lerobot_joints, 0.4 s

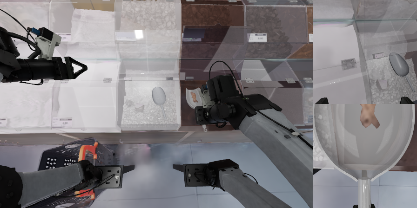R joints 8 66 42 -52 2 5, 221 -205 189, 26 0 -97, 5 -100 1, 12. L joints 25 86 73 -45 41 21, 372 282 317, 63 -42 -65, -26 -91 33, 76. Camera 51 -3 671, 43 -2 -90, -2 -100 2
{"right_j1.pos": 8.2, "right_j2.pos": 65.5, "right_j3.pos": 42.4, "right_j4.pos": -51.9, "right_j5.pos": 2.2, "right_j6.pos": 4.8, "right_grip.pos": 13, "left_j1.pos": 25.0, "left_j2.pos": 86.0, "left_j3.pos": 72.6, "left_j4.pos": -45.1, "left_j5.pos": 40.7, "left_j6.pos": 20.5, "left_grip.pos": 82}

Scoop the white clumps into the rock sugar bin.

{"right_j1.pos": -2.1, "right_j2.pos": 76.5, "right_j3.pos": 31.7, "right_j4.pos": -23.3, "right_j5.pos": 11.6, "right_j6.pos": 27.3, "right_grip.pos": 0, "left_j1.pos": 22.4, "left_j2.pos": 111.7, "left_j3.pos": 69.9, "left_j4.pos": -8.5, "left_j5.pos": 68.2, "left_j6.pos": 9.7, "left_grip.pos": 81}
